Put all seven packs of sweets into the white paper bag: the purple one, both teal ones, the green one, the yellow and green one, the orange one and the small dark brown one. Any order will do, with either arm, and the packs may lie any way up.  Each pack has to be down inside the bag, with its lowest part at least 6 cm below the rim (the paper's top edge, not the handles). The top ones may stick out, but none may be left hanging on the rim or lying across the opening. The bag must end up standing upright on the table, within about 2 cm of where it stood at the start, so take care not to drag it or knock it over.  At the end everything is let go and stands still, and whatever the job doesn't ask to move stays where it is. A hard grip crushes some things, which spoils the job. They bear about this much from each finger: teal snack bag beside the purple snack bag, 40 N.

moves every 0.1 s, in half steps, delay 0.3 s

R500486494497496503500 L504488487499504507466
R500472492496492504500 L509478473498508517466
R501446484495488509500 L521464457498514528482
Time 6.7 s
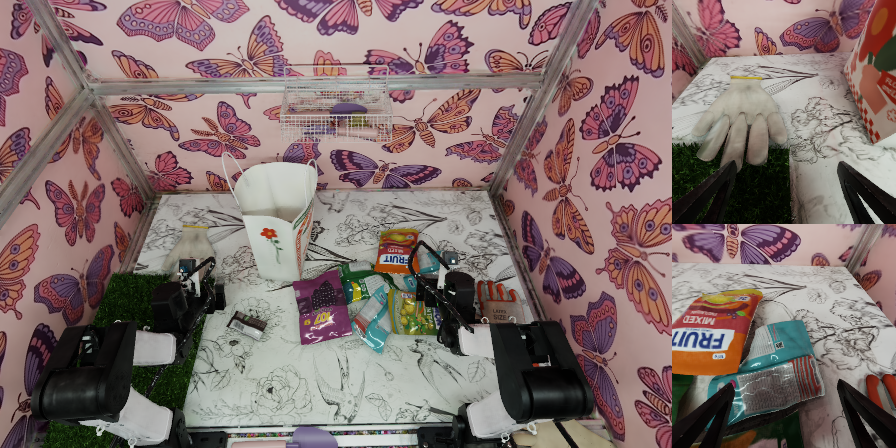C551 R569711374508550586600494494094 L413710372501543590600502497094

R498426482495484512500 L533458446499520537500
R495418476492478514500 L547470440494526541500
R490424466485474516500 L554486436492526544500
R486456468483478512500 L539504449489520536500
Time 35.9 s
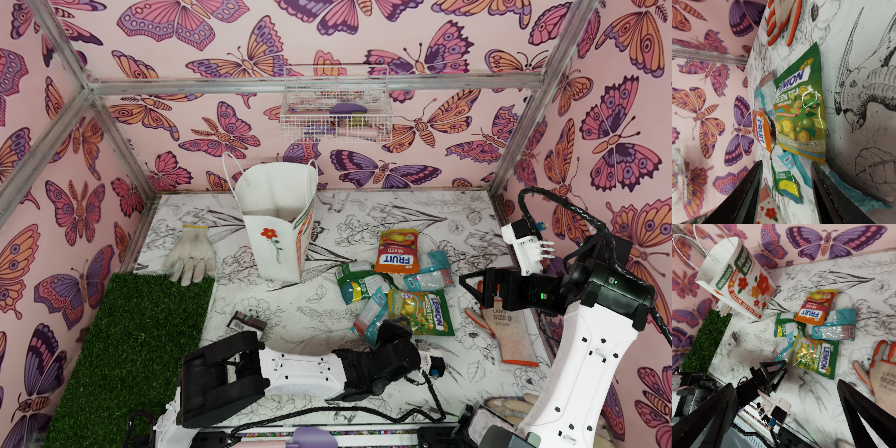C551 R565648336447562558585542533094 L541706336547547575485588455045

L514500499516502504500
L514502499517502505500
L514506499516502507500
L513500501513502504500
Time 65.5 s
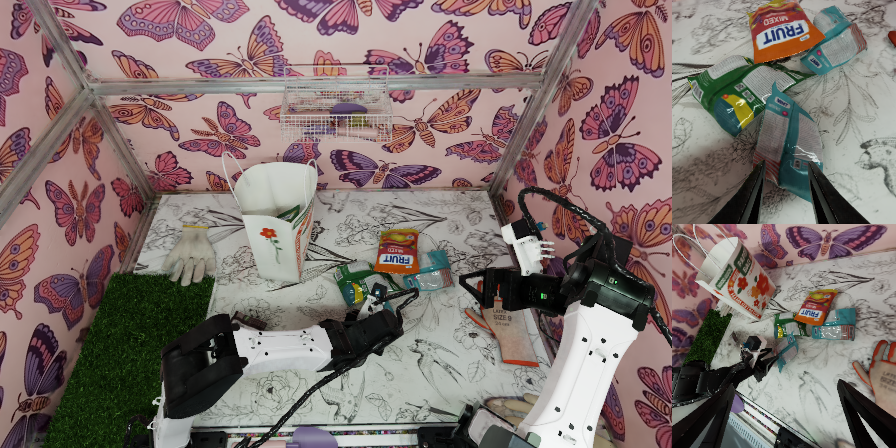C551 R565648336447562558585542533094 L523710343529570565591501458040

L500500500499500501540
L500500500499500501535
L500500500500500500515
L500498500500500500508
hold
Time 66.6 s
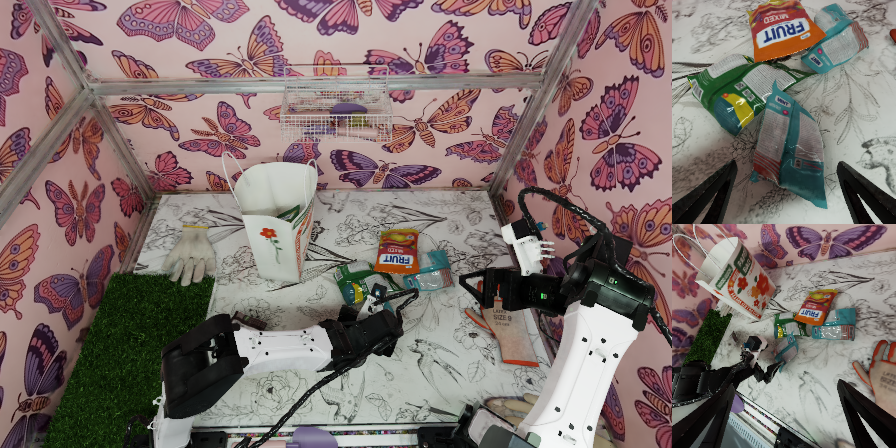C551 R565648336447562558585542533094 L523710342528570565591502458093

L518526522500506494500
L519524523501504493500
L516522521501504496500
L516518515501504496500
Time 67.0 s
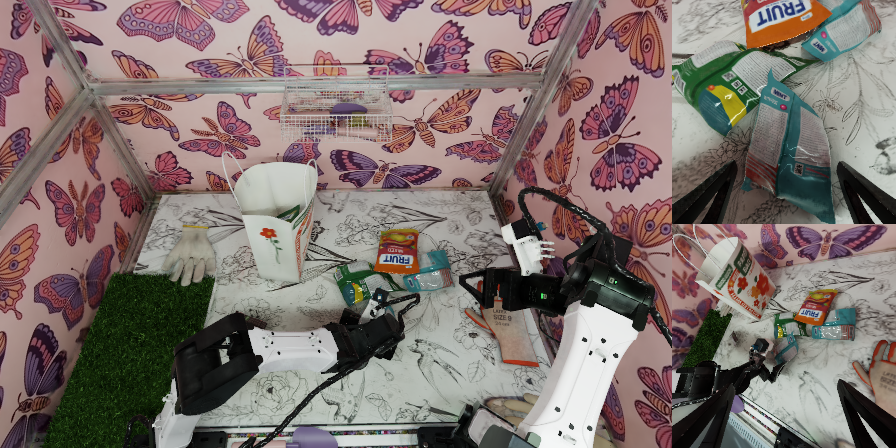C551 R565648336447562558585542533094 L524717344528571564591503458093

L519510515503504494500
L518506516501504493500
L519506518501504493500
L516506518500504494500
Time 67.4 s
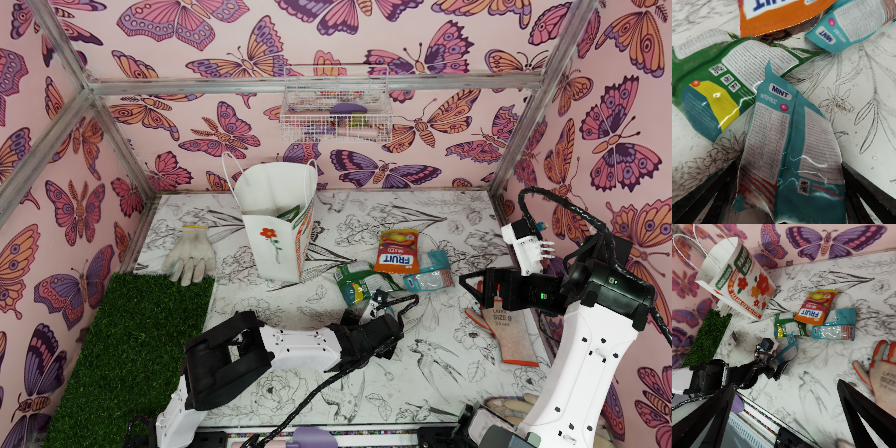C551 R565648336447562558585542533094 L524723345527572564591503458093

L515512516500504497500
L513512512
L509510508
L506510505
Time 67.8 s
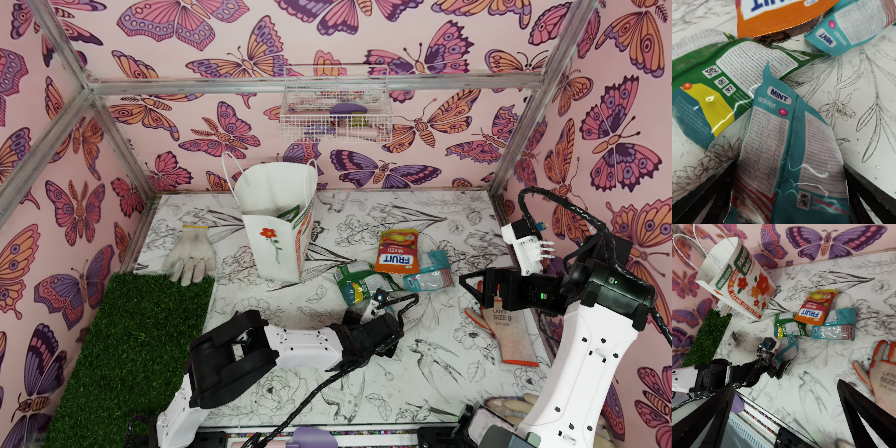C551 R565648336447562558585542533094 L526723347528570565591502458093

L504510504
L504510504
L504510504
L503510503
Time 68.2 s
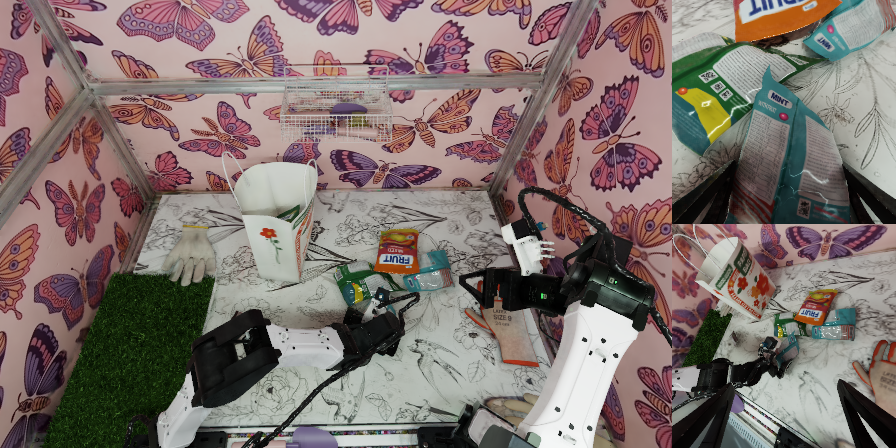C551 R565648336447562558585542533094 L526723347529570565591501458093

L500510500
L497510497
L496510496
L496510496
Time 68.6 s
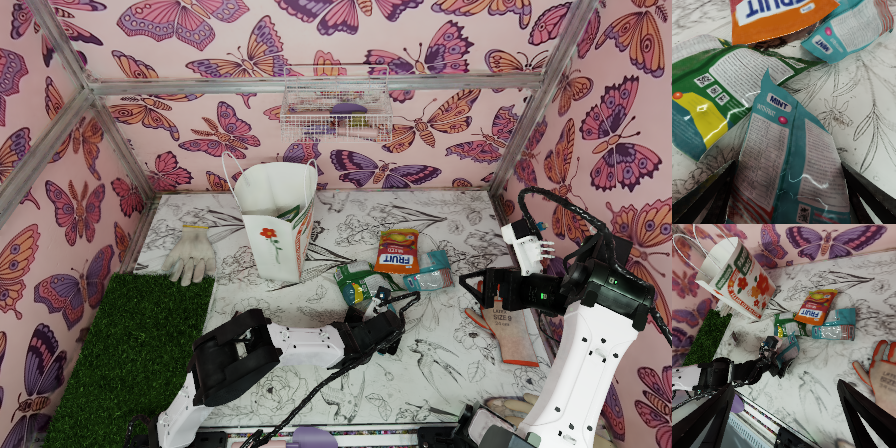C551 R565648336447562558585542533094 L527723348530570565590500457093

L496510496
L494510497
L494510497
L496508496499502501495
L496510496499502501495
L494508497499500501490
L493508496499500501490
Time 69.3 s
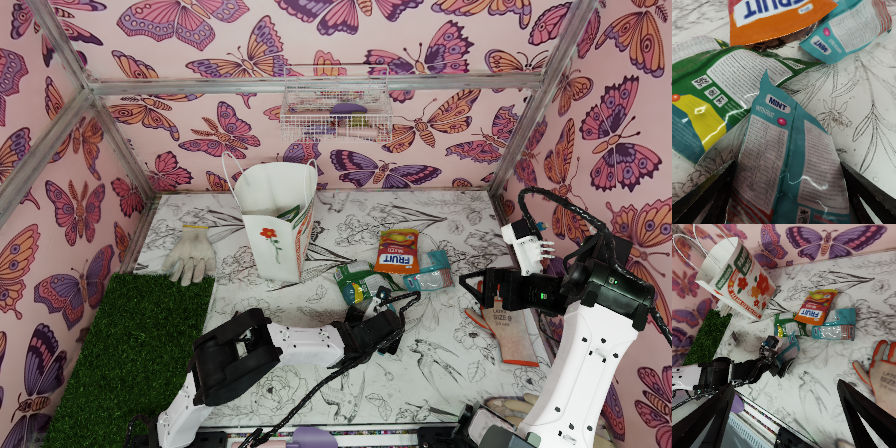C551 R565648336447562558585542533094 L528723348531570565590500456092

L491508497499498501490
L491508497499498501490
L491508497497498503490
L491508497497498503495
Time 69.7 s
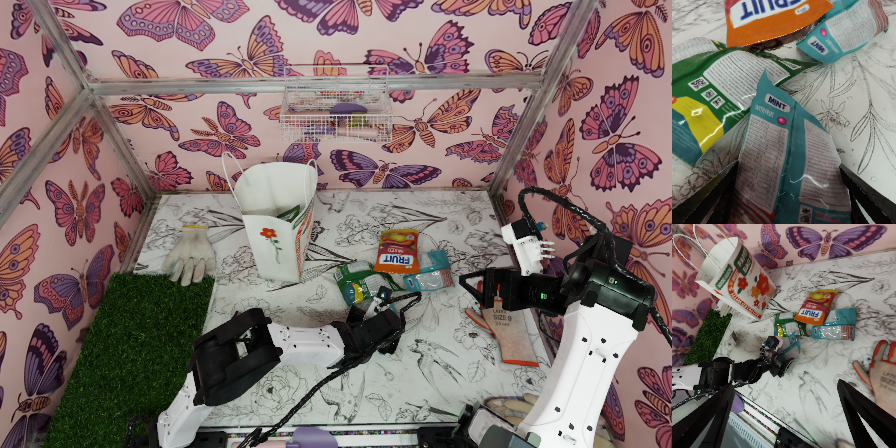C551 R565648336447562558585542533094 L528723348532569565590501456085

L491508497497498503495
L490490493496496499495
L490470490496494496505
L484440488494492492500
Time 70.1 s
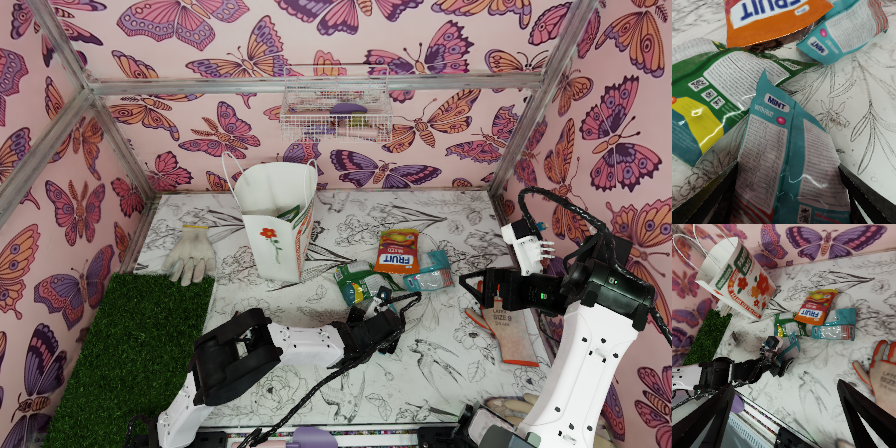C551 R565648336447562558585542533094 L528723348532569565590501456084

L480408484491488486500
L474366487491484478500
L477324495496482469500
L495332506502484466500
L492318514504482460500
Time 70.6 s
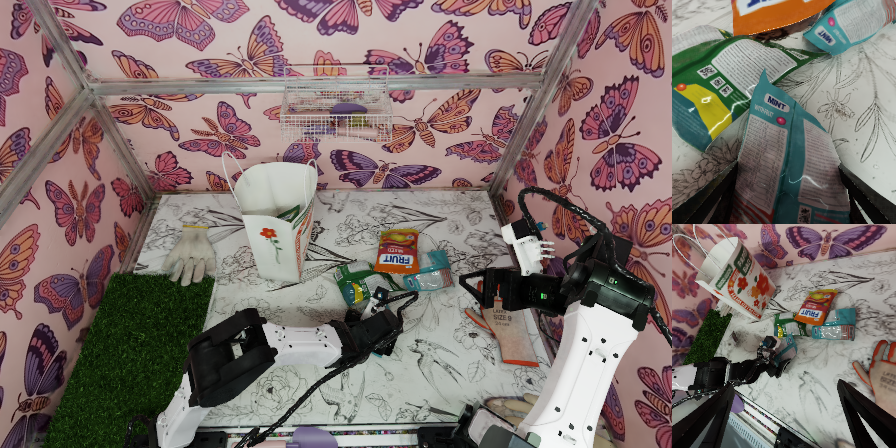C551 R565648336447562558585542533094 L522720345527576559591499459084

L502358515506486467500
L493336516506484462500
L506348517510486463500
L513358518511488464500
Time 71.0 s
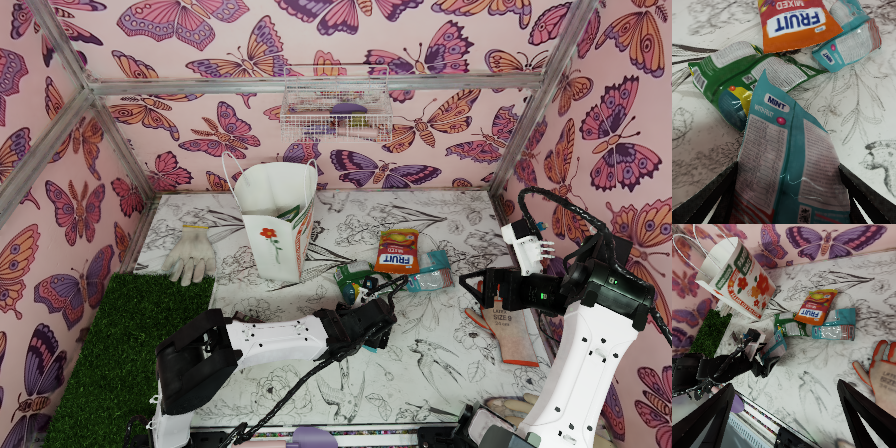C551 R565648336447562558585542533094 L518708344527577558593493465084

L506334522511486459500
L505354521511488464500
L488320524510484457500
L498334523513488460500
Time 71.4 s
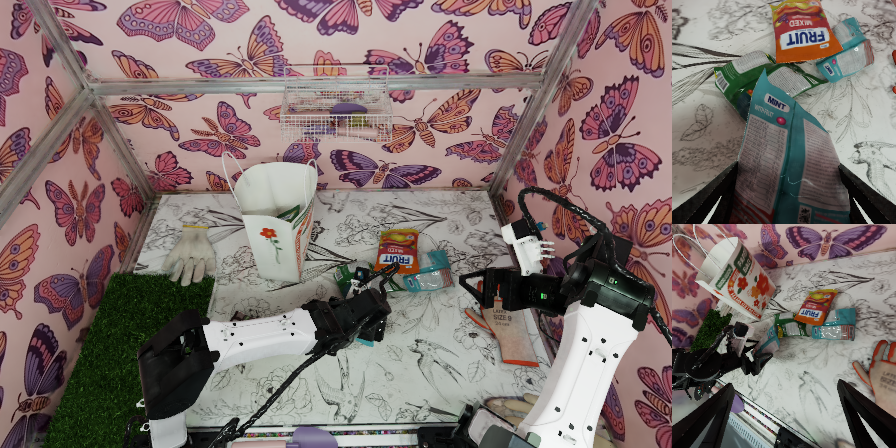C551 R565648336447562558585542533094 L516701344528577557594489469084

L505356518513490463500
L494340519513488460500
L475320521508484456500
L478324523511484456500
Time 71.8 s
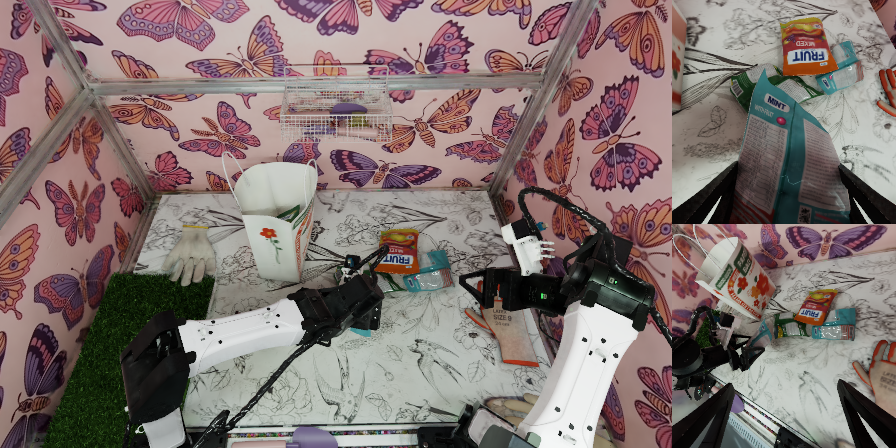C551 R565648336447562558585542533094 L513691346531576557595481474084

L489338520516488460500
L479338516513488457500
L461328518507486454500
L465336520510486457500
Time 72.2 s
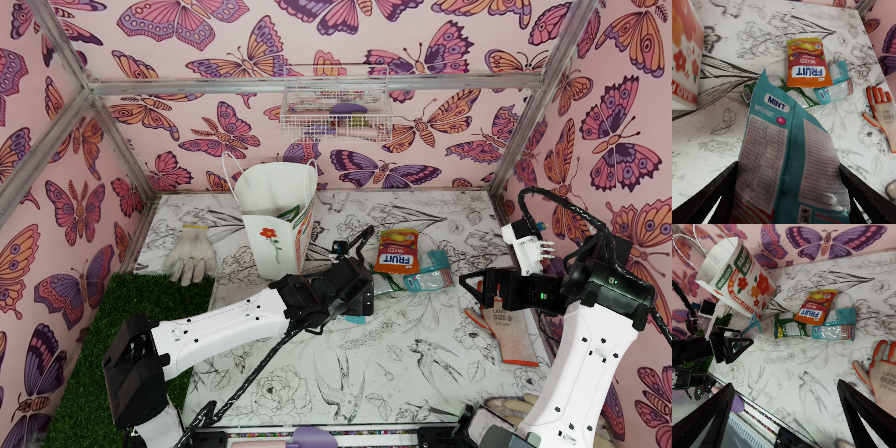C551 R565648336447562558585542533094 L508679348533575558594473480084

L482346516516488460500
L474342511511488456500
L450336516503484453500
L454342514505484456500
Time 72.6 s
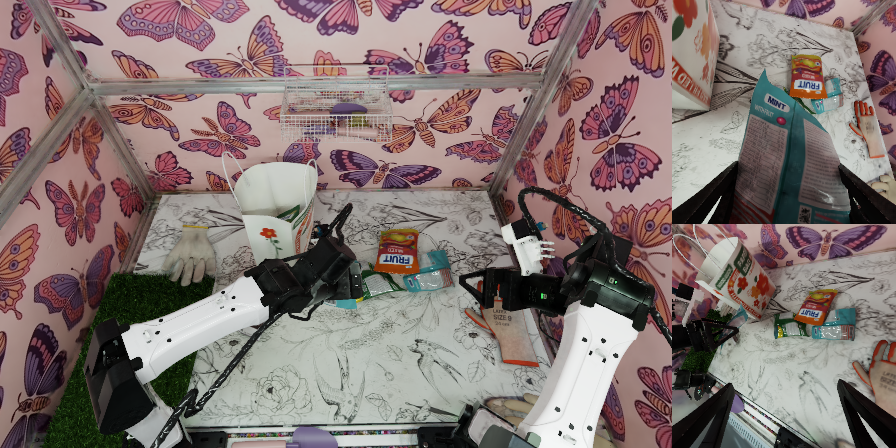C551 R565648336447562558585542533094 L502670351536574557593465488084

L469354510513488460500
L465360503508488459500
L449360508500486453500
L457364511503486456500
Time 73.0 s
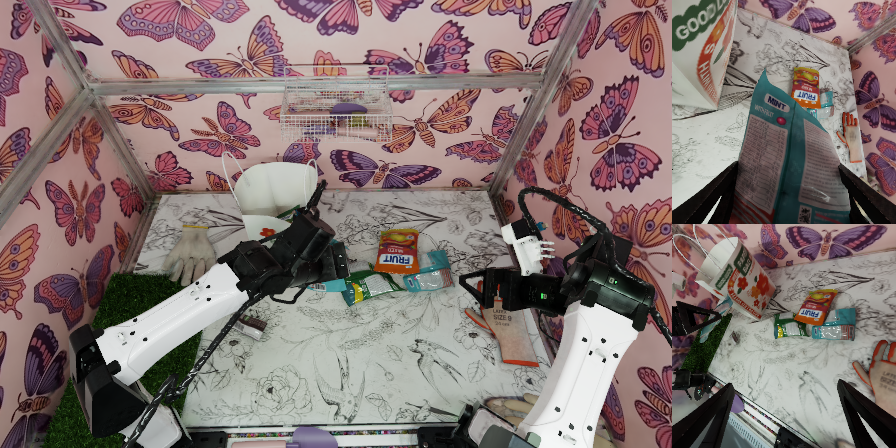C551 R565648336447562558585542533094 L495661354538574556590456497084

L451358517503482453500
L455362510501484452500
L454366526497484448500
L449372543494482448500
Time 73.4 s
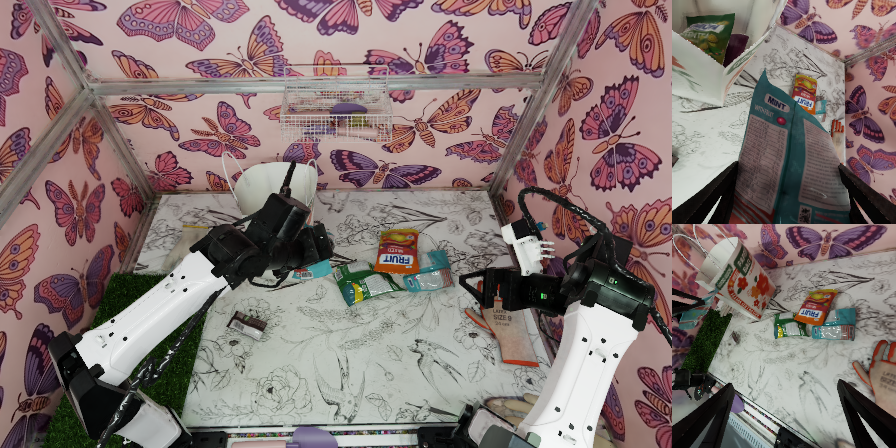C551 R565648336447562558585542533094 L488655358540574554585448509084

L464386557497486451500
L481404564496492455500
L497422544501498463500
L500418544507504466500
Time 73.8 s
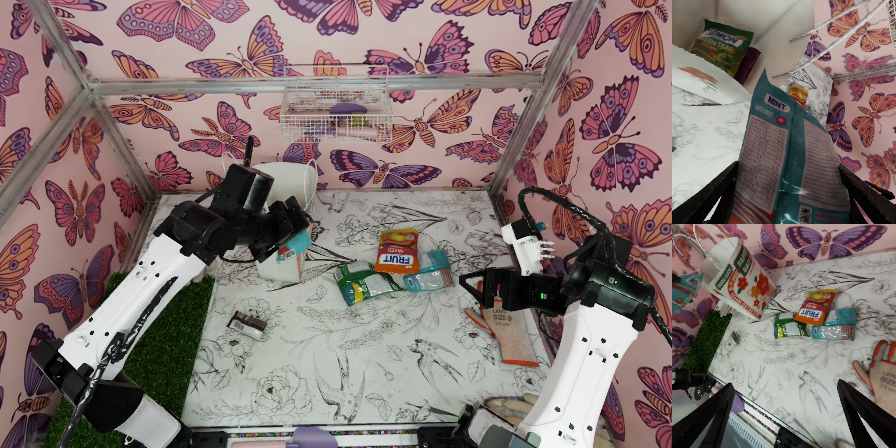C551 R565648336447562558585542533094 L478645365547572552572435524084

L497410544514506467500
L491394560521510465500
L485396566526512467500
L488412560530520476500
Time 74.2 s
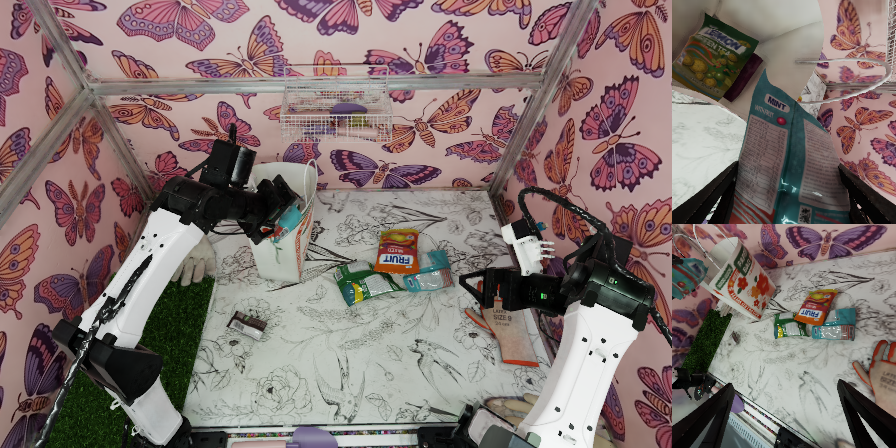C551 R565648336447562558585542533094 L475644377554570546562430534084

L493426548533524485500
L497434535535526489500
L501432523535524492500
L503432514534520496500
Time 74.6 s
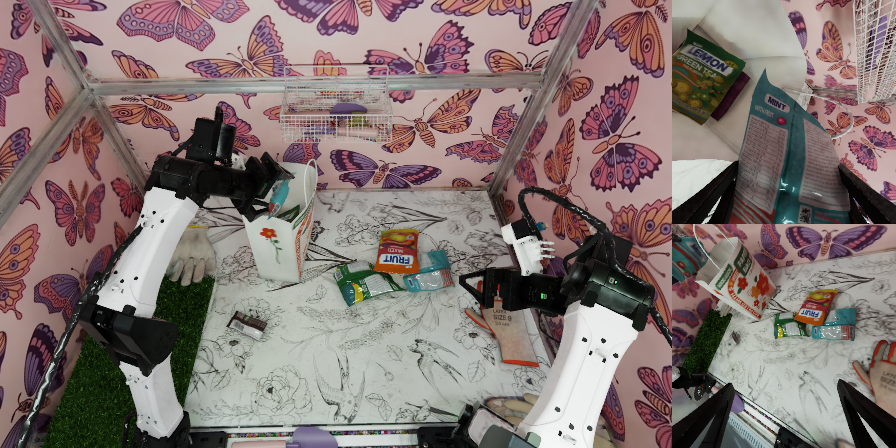C551 R565648336447562558585542533094 L471643389561565545558424531084

L506432508534518499500
L507436504534516499500
L506440503531512499500
L503442506531510499500
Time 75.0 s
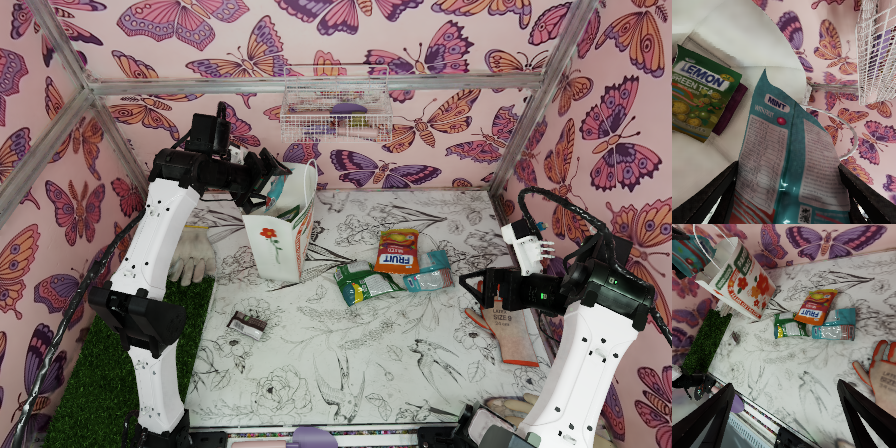C551 R565648336447562558585542533094 L470645393564564542560424524084

L503446508528510499500
L503450511527510500500
L503450511525508499500
L503438506528506496500
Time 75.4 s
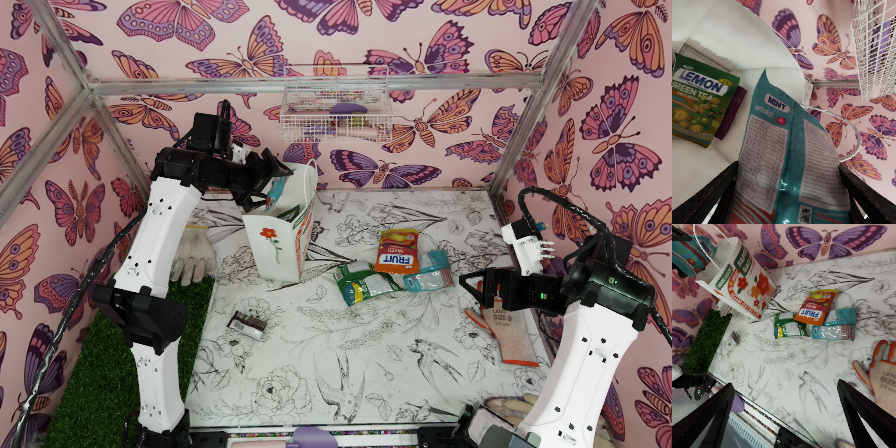C551 R565648336447562558585542533094 L470646394564565541563425520084

L503428500530506495500
L504424498528504493500
L504422498528504493500
L504422498528504493500
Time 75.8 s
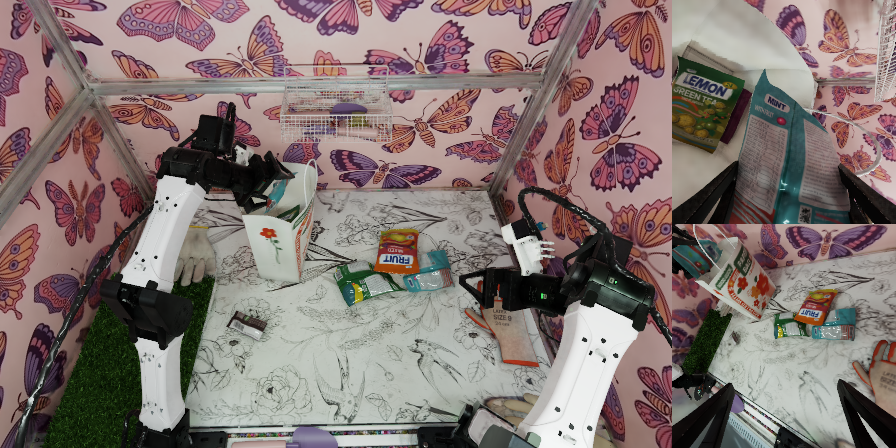C551 R565648336447562558585542533094 L470649395563566540565427520084

L504422498528504493500
L504424498528504493500
L503434497522502494500
L501446496518502495500
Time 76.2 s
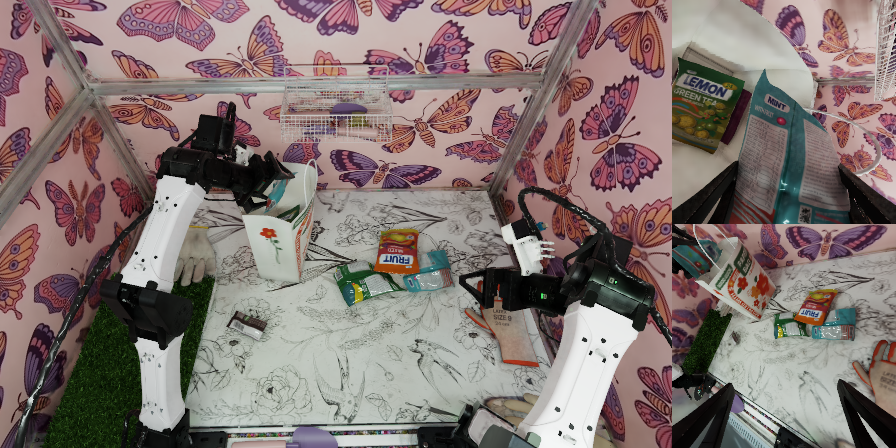C551 R565648336447562558585542533094 L470648395564566541565426518084

L500460494513500495500
L501478496507500498500
hold
L500514503
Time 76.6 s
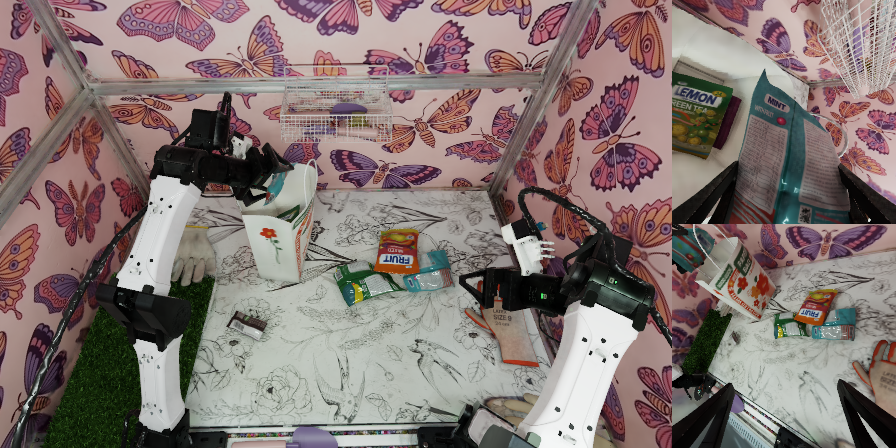C551 R565648336447562558585542533094 L470639395566559547563423509084

L502520504
L502520504
L502518504
L502518504
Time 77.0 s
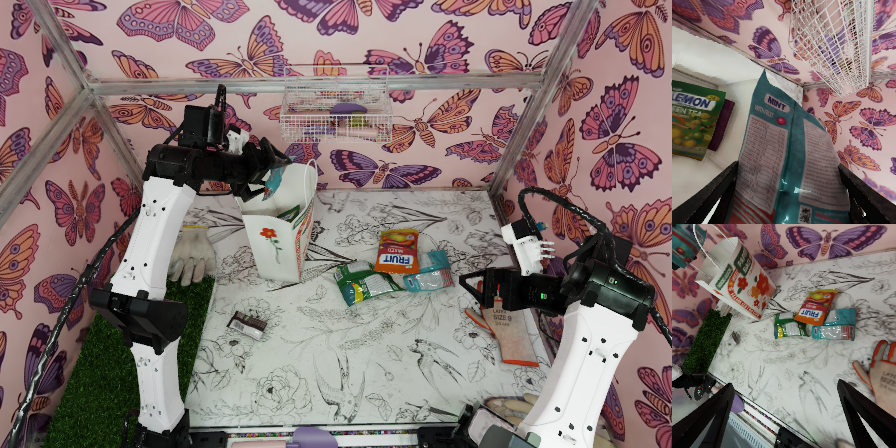C551 R565648336447562558585542533094 L470637394566558548562422507084

L502518504
L502518504
L500516503
L500514503
L499508501
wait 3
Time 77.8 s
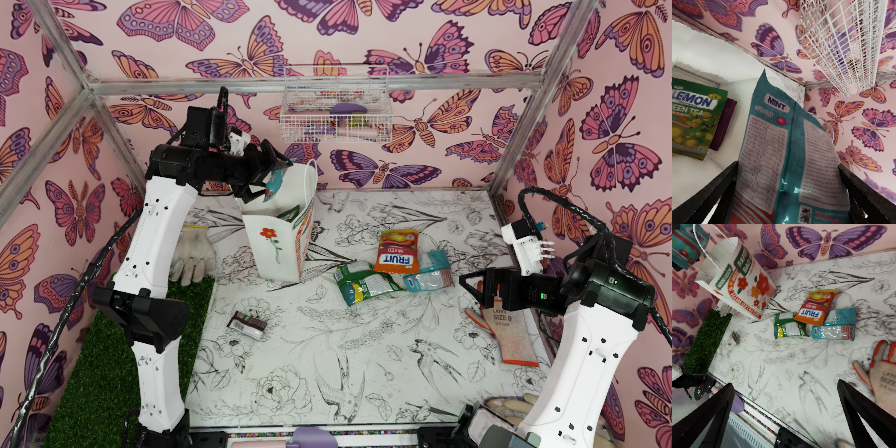C551 R565648336447562558585542533094 L470639395566559546563423509084

hold
L500514506503508506500
L503530511506516511500
L503544514508522515500
L503550514508524515500
L503546508509526514500
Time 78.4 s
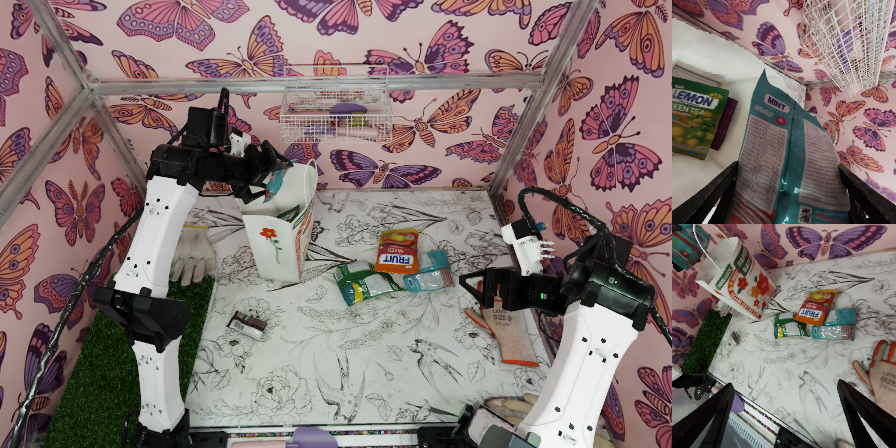C551 R565648336447562558585542533094 L470641396566560545564424507084

L503536506512526514500
L504530504512526511500
L506532505510524510500
L509534505507522507500
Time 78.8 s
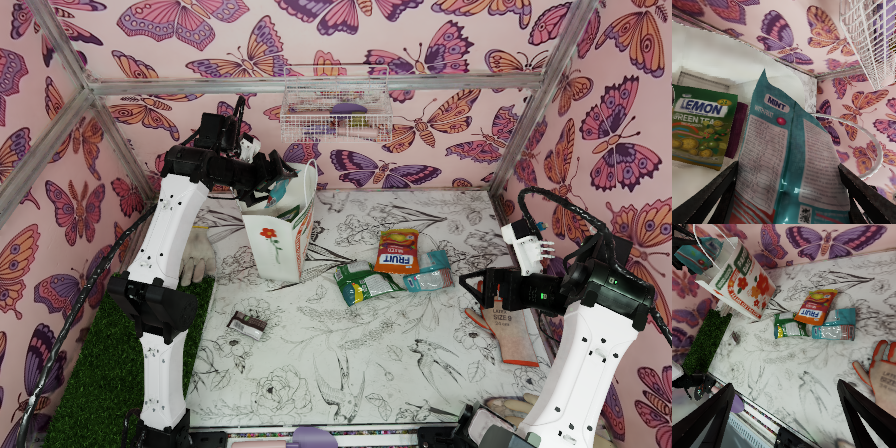C551 R565648336447562558585542533094 L471650398565565540571430499084

L507536504504520507500
L509538503500516506500
L509542503497512506500
L508538500496508504500
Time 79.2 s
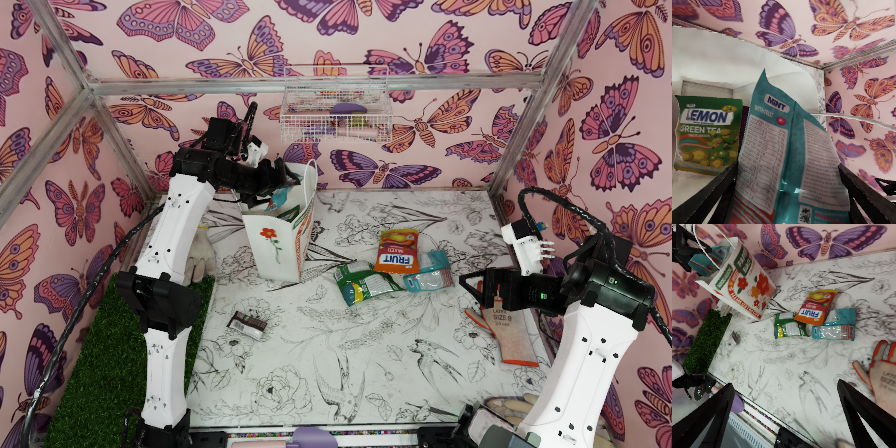C551 R565648336447562558585542533094 L472657400564568536575435490084

L506532500495506506500
L503534500493502507500
L499534501495502509500
L497530497495500512500
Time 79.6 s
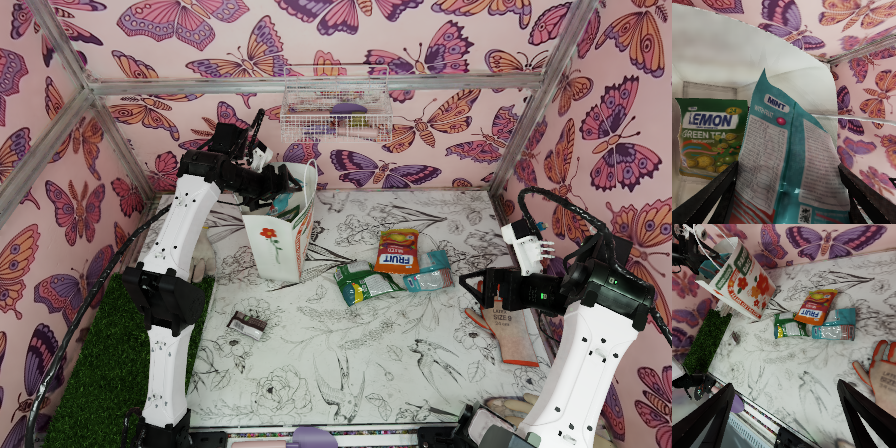C551 R565648336447562558585542533094 L472662401563570533576436489084

L497528497496500513500
L497530497498500514500
L497528497501502514500
L494524497502504515500
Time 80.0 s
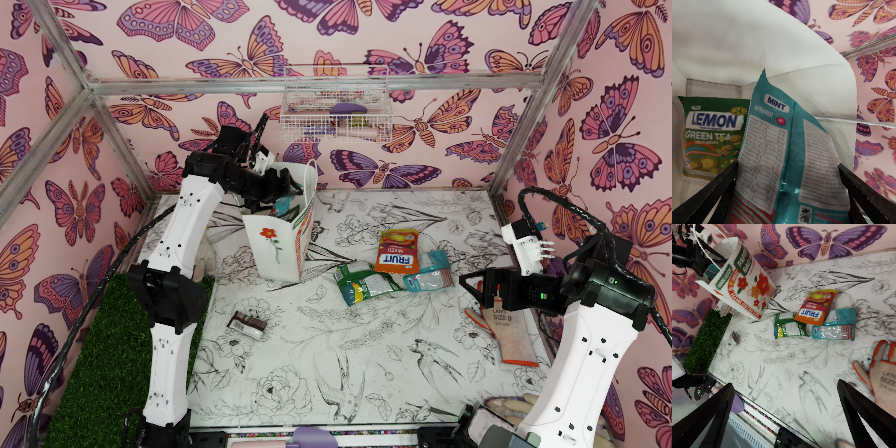C551 R565648336447562558585542533094 L472666401561573532579439491084

L493524499502504515500
L493518499503504514500
L494522497502506515500
L494522497503506517500
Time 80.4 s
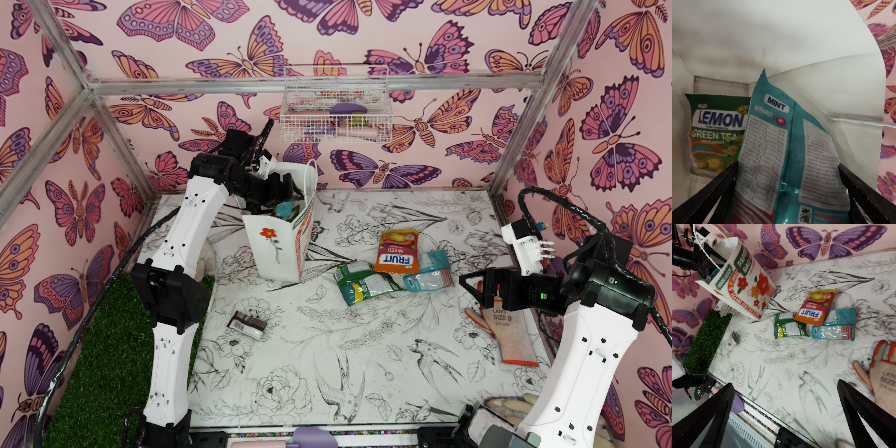C551 R565648336447562558585542533094 L471669401556577532582444490084

L494524497503508517500
L494520497503508517500
L493522496503508517500
L491522497503508517500
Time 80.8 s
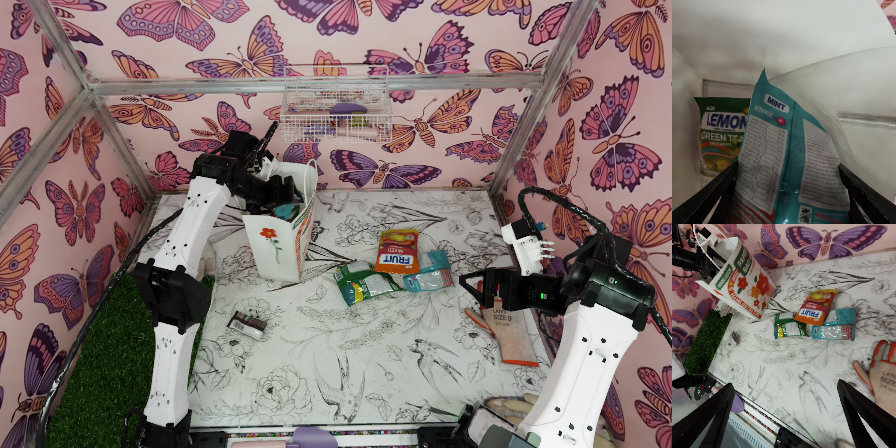C551 R565648336447562558585542533094 L471671402552579532585449487084

L493520496505510518500
L493522496505510518500
L493524496504510520500
L493526496504512520500
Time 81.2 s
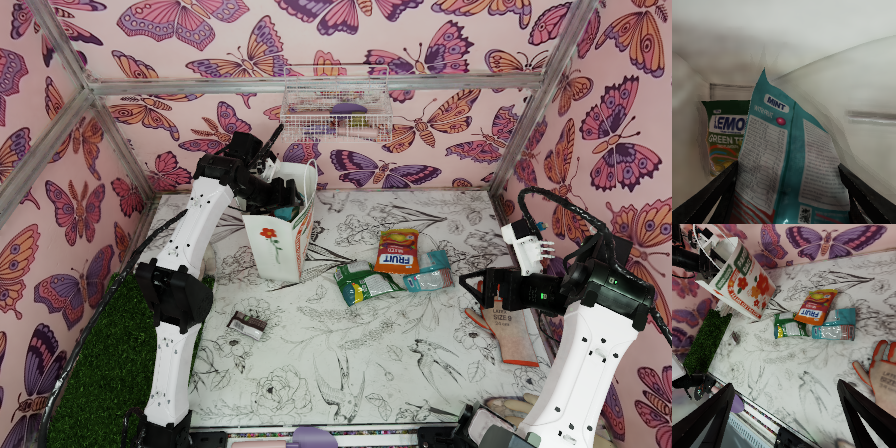C551 R565648336447562558585542533094 L470673402548581533588455483084

L491528497504512520500
L491526497504512520500
L491522497504512520500
L491524497504514520500
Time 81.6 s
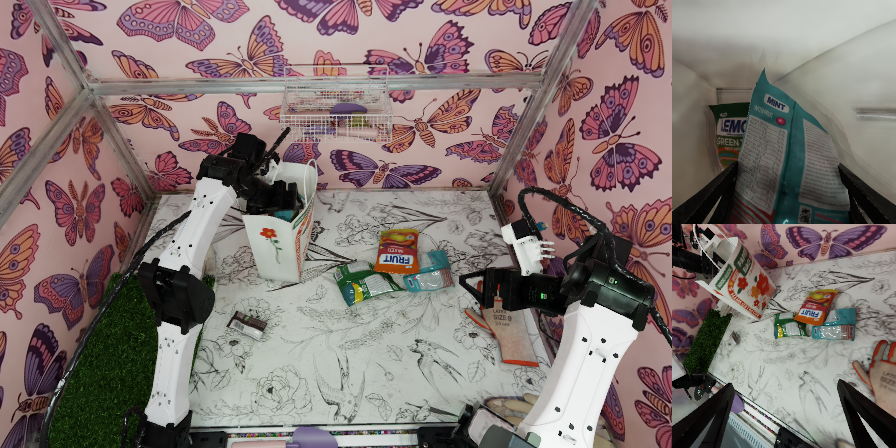C551 R565648336447562558585542533094 L470675402543584533590463476084

L491522497506514520500
L491518497506516520500
L491516497506516520500
L493506499506512514500
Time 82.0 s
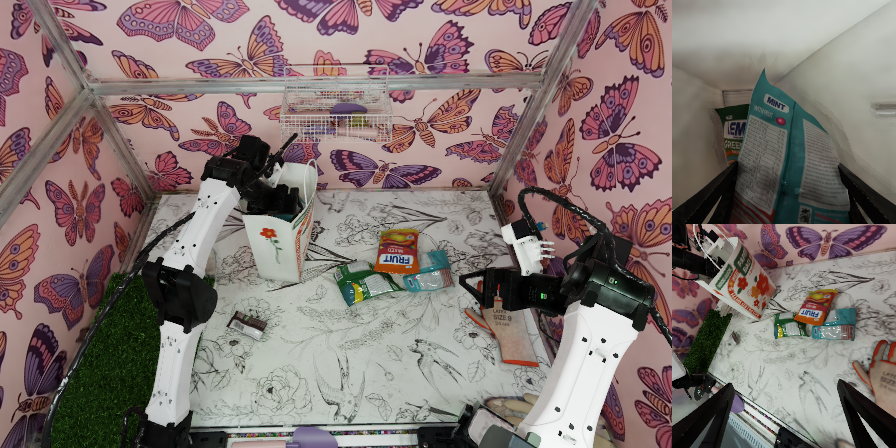C551 R565648336447562558585542533094 L469678402539586533591470471084

L494506497503508511500
L494504497502504507500
L497504497
L497504497
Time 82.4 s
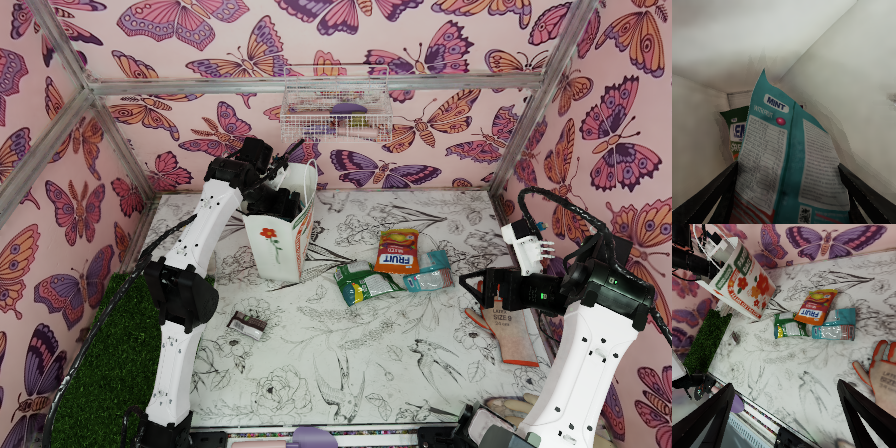C551 R565648336447562558585542533094 L469679402536587533590476464084

L498504496
L498504496
L498504496
L498504496
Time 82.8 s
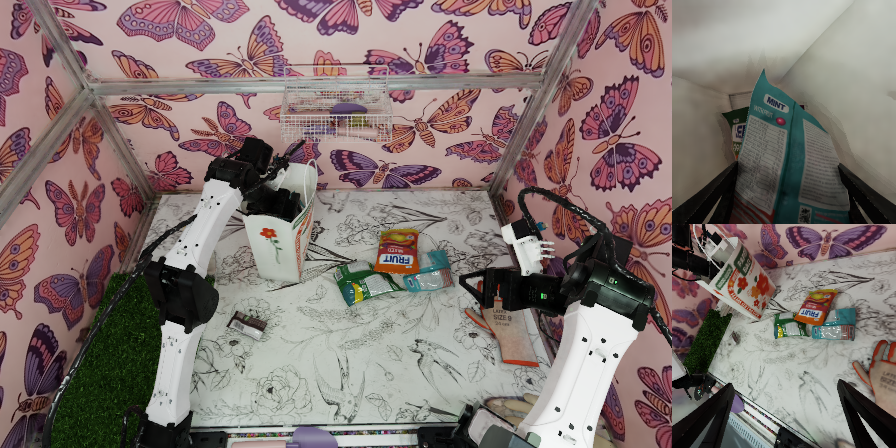C551 R565648336447562558585542533094 L468679403535587534590478464084

L497502497
hold
L499494499
L499494499
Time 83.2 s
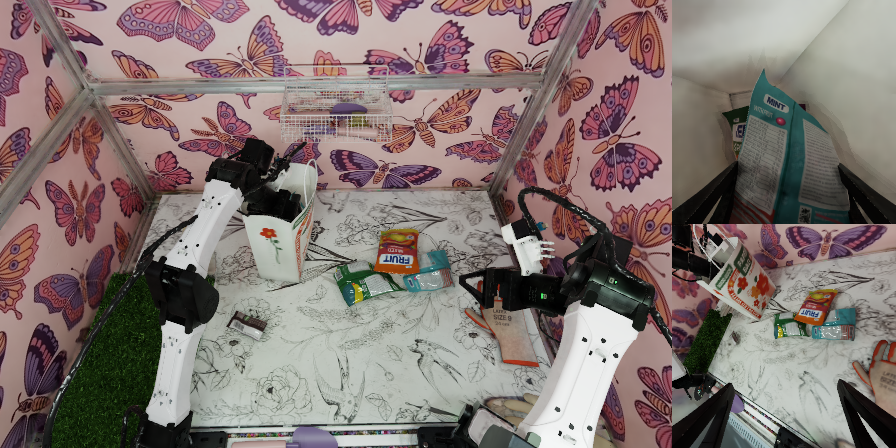C551 R565648336447562558585542533094 L468680402534588533591478464084

L499496499
L499496499
L499496499
L500494500
L500492500
L500492500
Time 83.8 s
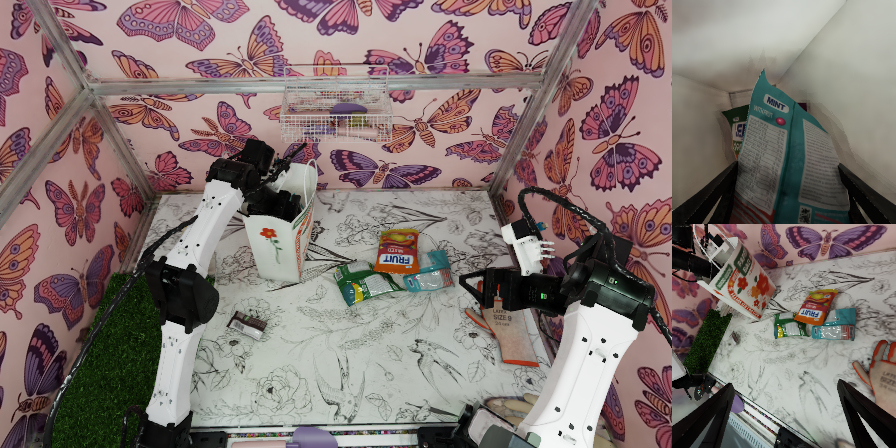C551 R565648336447562558585542533094 L468681402534588532591478464084

L500492500
L500492500
L500492500
L501494501
L501492501
L501492501
L501494501
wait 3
L500500500500500500514
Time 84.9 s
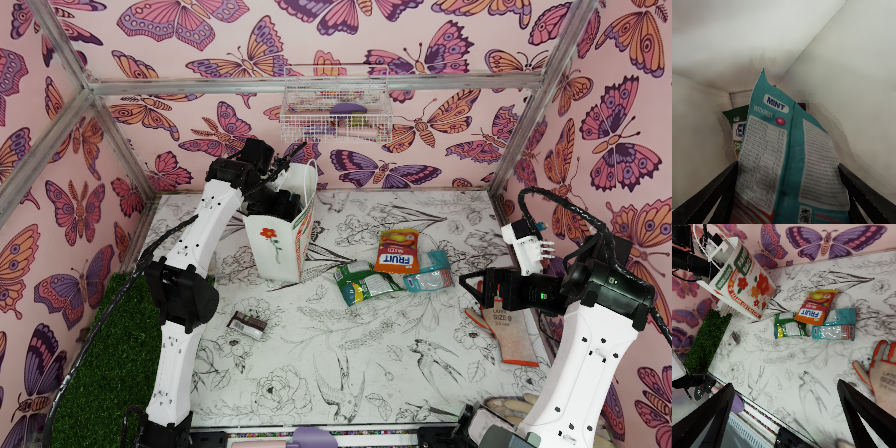C551 R565648336447562558585542533094 L468680402534588533591478464084

L500500500500500500510
L500500500500500500507
hold
hold
hold
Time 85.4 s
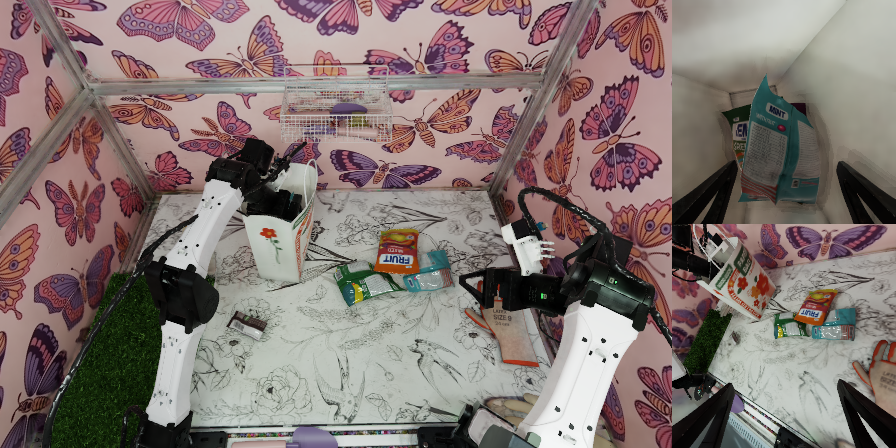C551 R565648336447562558585542533094 L468680402534588533591478464093

L501494499496494493500
L504488498494488486500
L507484496489482479500
L511490491485480475500
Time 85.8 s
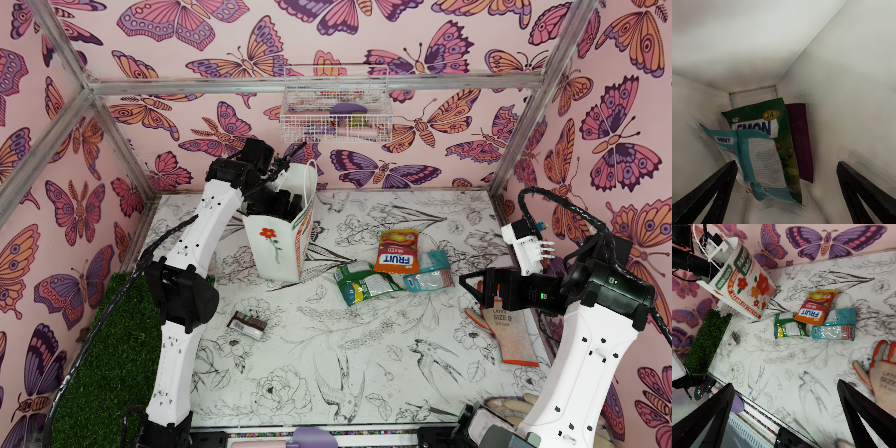C551 R565648336447562558585542533094 L468679402534588533591478464093

L508486491483480474500
L505480494485478472500
L504478496485480472500
L504474496486480471500
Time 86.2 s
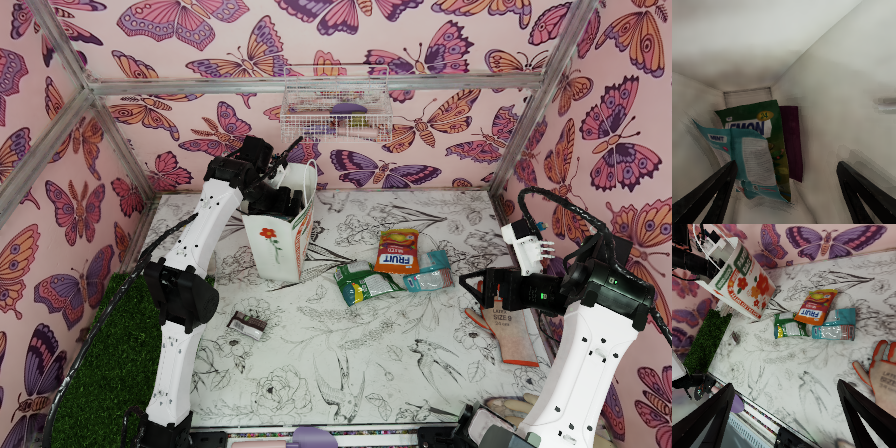C551 R565648336447562558585542533094 L470677402540586533591469471093

L507470496488484472500
L507466496489486471500
L507466496490488472500
L507466496490490472500
